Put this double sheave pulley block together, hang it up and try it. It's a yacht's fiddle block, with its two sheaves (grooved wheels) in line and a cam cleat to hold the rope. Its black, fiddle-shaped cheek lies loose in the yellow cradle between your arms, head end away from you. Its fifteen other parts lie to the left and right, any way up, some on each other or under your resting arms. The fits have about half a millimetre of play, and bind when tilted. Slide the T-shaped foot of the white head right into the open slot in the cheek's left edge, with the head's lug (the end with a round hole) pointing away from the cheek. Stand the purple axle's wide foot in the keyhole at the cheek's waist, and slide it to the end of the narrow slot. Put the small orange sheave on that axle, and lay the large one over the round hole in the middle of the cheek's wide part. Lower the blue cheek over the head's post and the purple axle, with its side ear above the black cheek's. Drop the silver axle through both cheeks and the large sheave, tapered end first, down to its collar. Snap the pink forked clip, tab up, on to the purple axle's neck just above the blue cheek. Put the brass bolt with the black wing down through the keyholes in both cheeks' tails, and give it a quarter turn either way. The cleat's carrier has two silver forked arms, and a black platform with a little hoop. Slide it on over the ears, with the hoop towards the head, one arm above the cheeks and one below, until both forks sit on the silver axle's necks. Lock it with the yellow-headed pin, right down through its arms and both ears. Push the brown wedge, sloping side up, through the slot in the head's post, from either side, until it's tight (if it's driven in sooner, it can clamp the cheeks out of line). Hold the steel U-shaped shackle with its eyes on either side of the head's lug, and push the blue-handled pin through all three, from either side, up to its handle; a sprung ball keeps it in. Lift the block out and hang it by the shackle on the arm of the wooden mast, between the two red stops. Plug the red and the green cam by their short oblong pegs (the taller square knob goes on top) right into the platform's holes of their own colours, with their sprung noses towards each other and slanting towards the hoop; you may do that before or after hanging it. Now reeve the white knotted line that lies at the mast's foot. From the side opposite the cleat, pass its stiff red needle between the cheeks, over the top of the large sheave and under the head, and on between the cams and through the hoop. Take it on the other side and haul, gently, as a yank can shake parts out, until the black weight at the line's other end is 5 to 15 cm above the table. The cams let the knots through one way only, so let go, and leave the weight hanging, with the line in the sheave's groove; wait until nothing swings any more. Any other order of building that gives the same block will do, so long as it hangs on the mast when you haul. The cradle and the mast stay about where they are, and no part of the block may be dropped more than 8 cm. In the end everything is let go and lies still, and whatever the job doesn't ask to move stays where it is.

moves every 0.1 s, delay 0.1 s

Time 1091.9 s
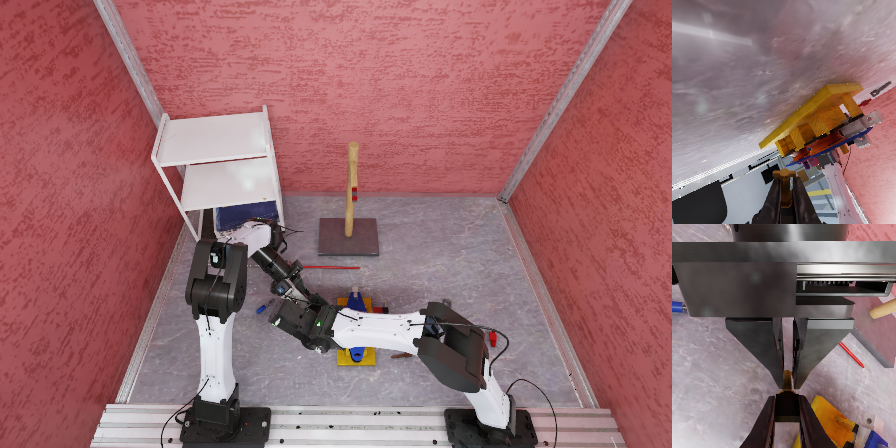C550 R484710351488566574573456552017 L485714355566563459574456551017

hold
hold
hold
hold
L496497502
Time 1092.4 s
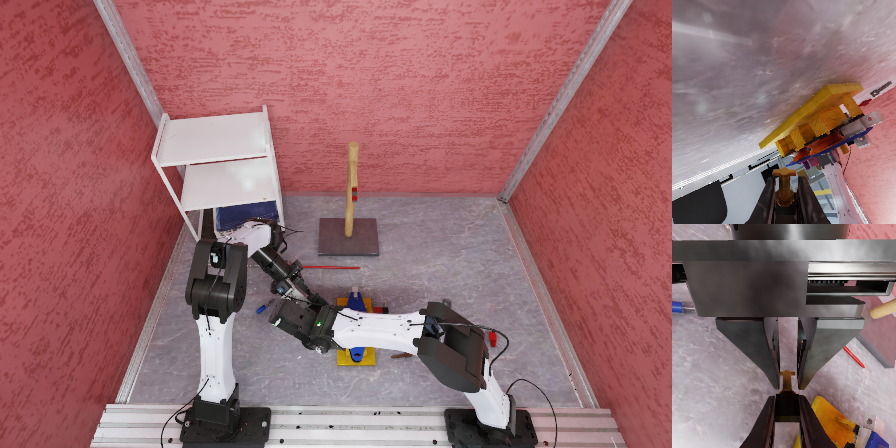C550 R484711351488567574573456552017 L485714355566563459574456551016

L492494505500499500500
L490492506
L489490506
L484486506
L481483507
R509496490493503503490 L485487504
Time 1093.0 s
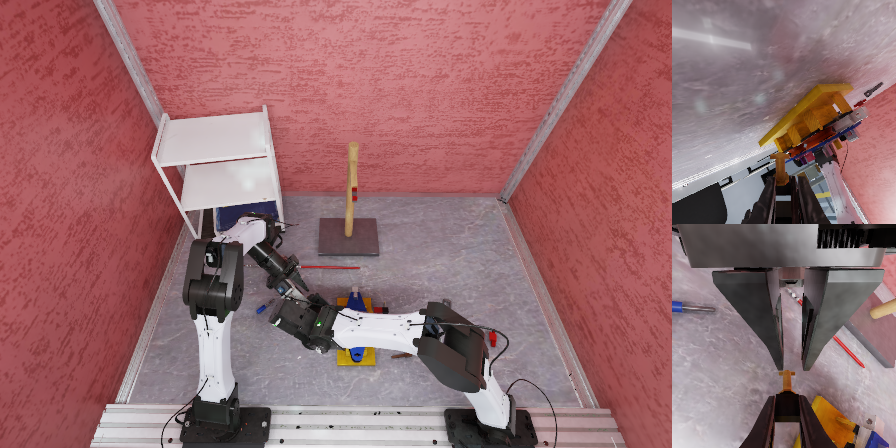C550 R484711351488567574573456552017 L481710358567564462573454551016

R518493481486505505490 L491493498497501500500
R525489474481508508490 L496498493496502500500
R527483471478511510490 L498500494496501500500
R527484470477514510490 L499500495497501499500
R528489468476515508490 L499500496497501499500
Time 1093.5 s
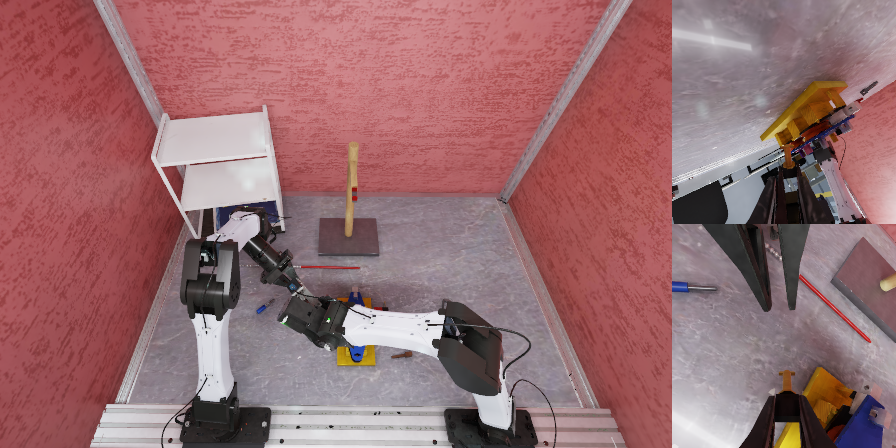C550 R492707344487578561580472553017 L478708360567564461573454551016

R529494467475516506490 L500500497
R529493466475517505490
R528491467475518504490
R527489467476519503490
R525486469477520503490
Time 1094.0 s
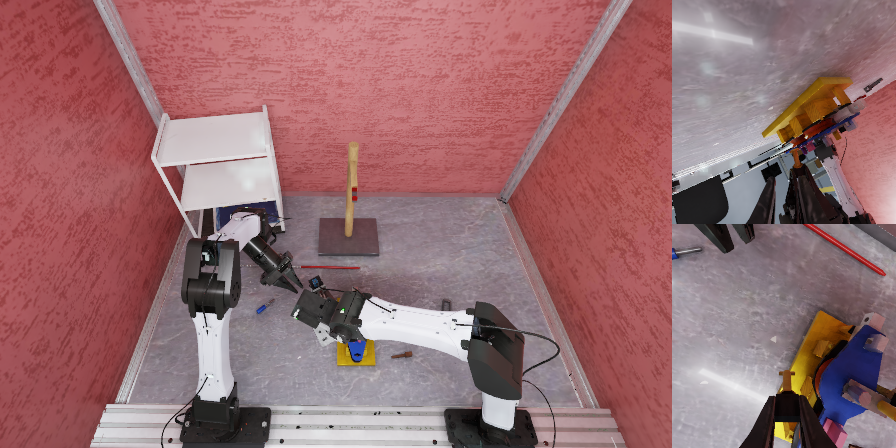C550 R501706334492591541589488543017 L478708358566563459574456551016

R524484469478521503490
R523482470479521503490
R523482470479522502490
R521482472481521501490
R520483473482520500490
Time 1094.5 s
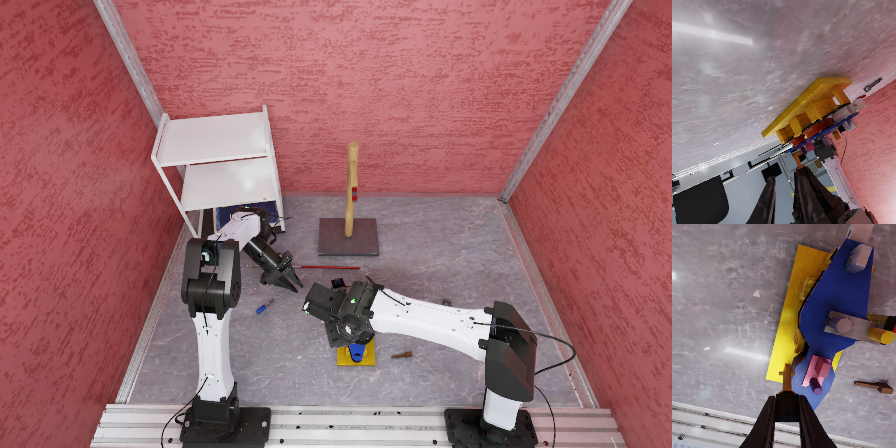C550 R509703325497598519598499522017 L478708359566563459574455551016

R514486479487515500490
R513489482489513499490
R511491484490512499490
R509492487492510500490
R506495490494507500490
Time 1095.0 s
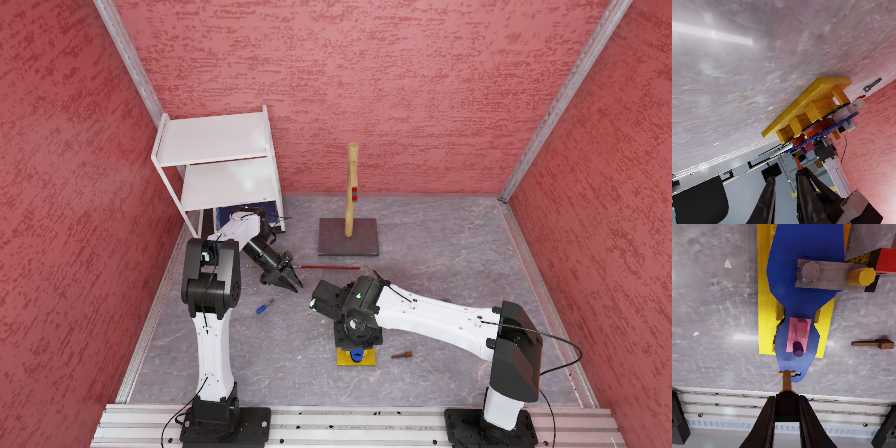C550 R514701318499600503600500504017 L478708359566563459573455551016

R505499493496505500490
R505503494497503499490
R505505494498503499490
R503506496
R502505496
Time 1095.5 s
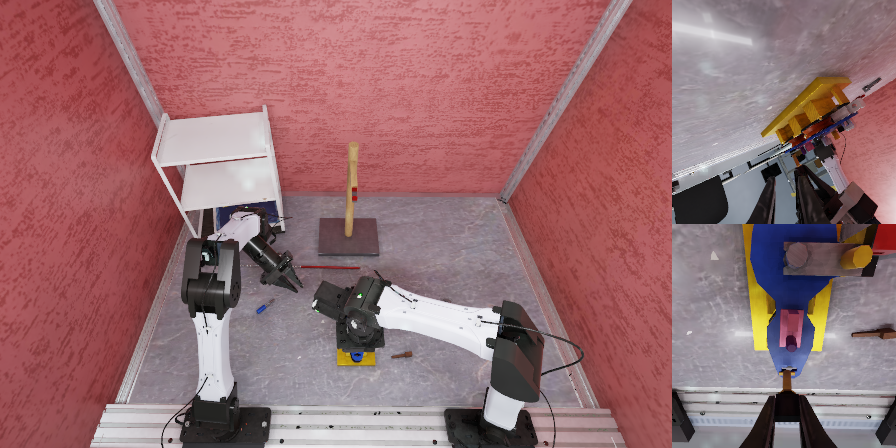C550 R515704317500600501600500501017 L478708359567562459573455551016

R501502497
R500499497
R499496497
R500496497
R501496497
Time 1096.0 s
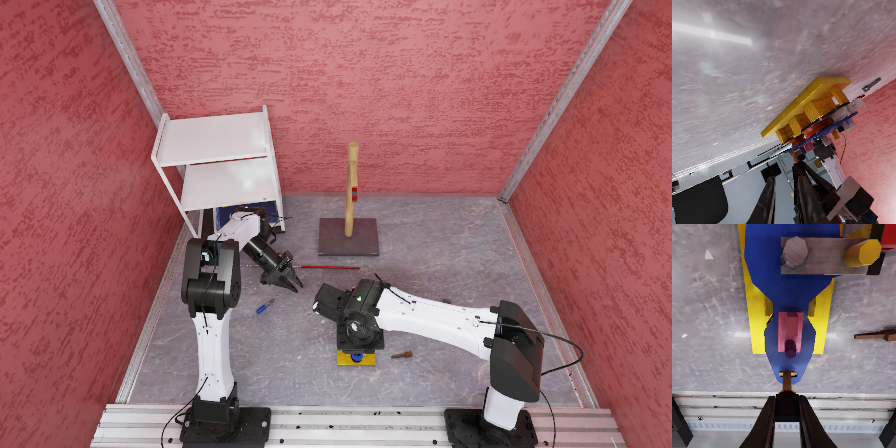C550 R515705317500600501600500500018 L478708359567562459573455551016

R501496497
R501497498
R502498498
R502499499
R502500499
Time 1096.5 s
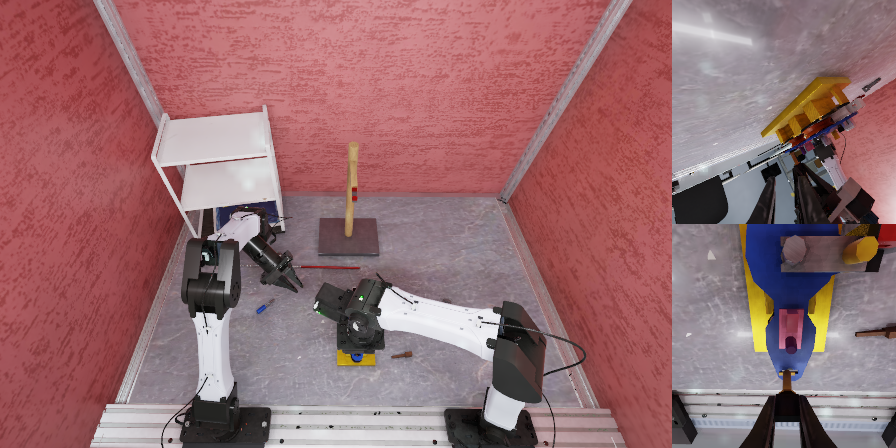C550 R515704317499600501600501499017 L478708359567562459573455551016

hold
hold
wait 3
R500500500499500500490
R501500500498500500490
R501501500497500501490
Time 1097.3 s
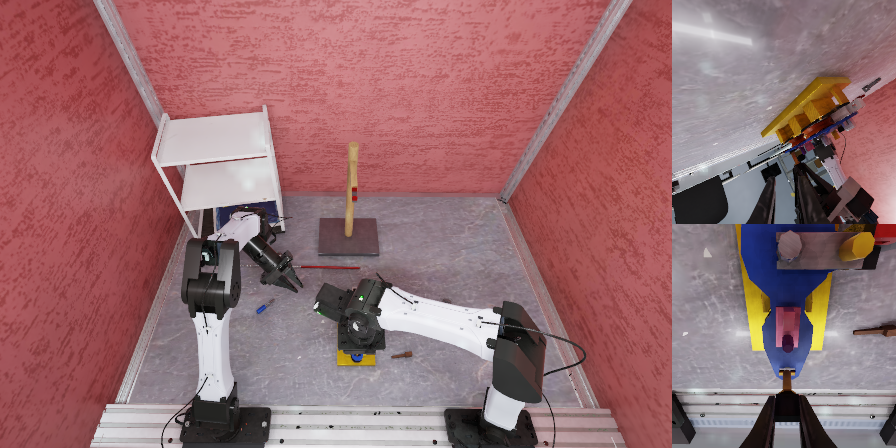C550 R516704316500600500600500499018 L478708359567562459573455551016

R501501501497500501490
hold
hold
hold
hold
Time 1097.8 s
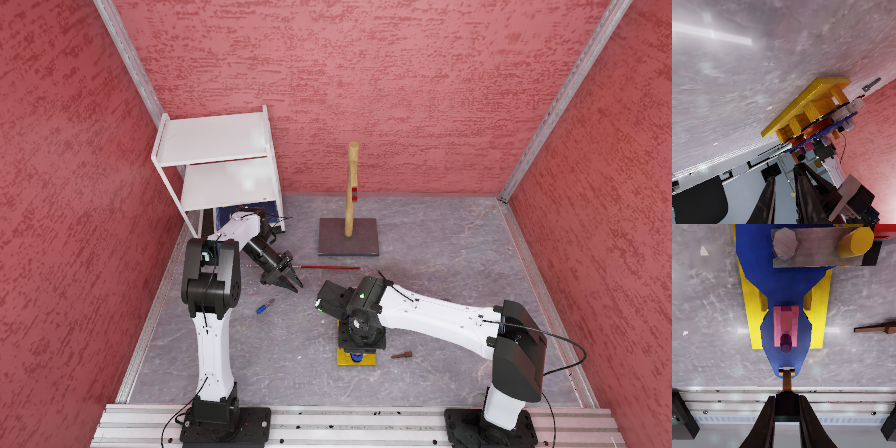C550 R516704316499600497600501497018 L478708359567562459573455551016

hold
hold
hold
hold
hold
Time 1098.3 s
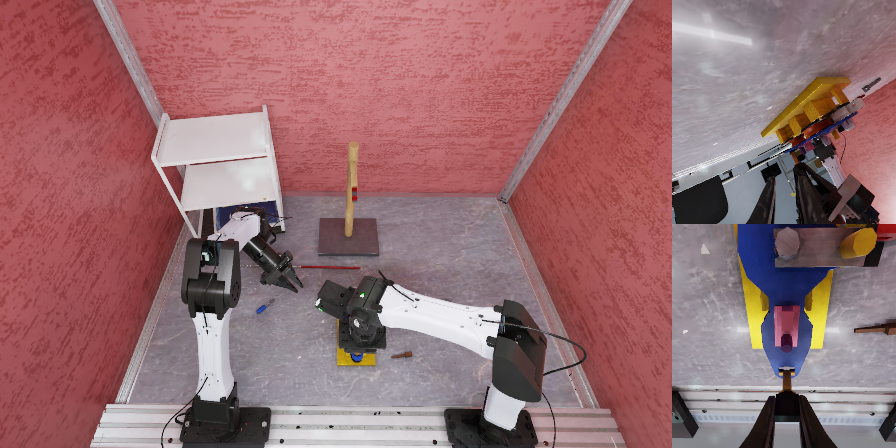C550 R516704317498600497600502499018 L478708359567562459573455551016

hold
R500501501499500499490
hold
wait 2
R498501500
R498501500
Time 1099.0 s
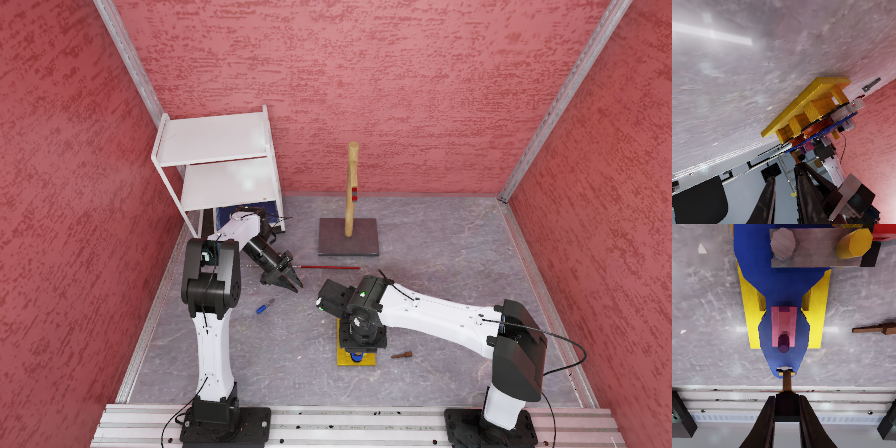C550 R517704317499600497600501499018 L478708359567562459573455551016

R499501500
R499501500
hold
hold
hold
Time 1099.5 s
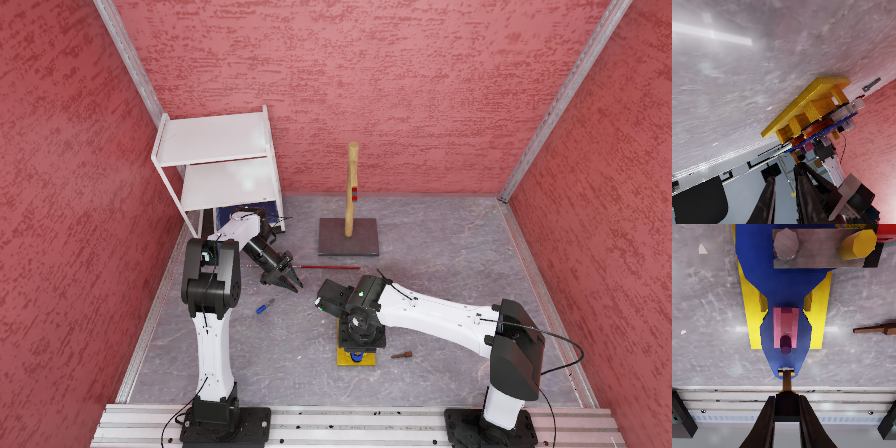C550 R516704317499600496600501499018 L478708359567562459573455551016

hold
R499501499
R499501498
R499501498
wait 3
R500502500
R500502500
R500503499
R500504499
R500505499
R500506499
R500506499
R501506499
R501505499
R501506499
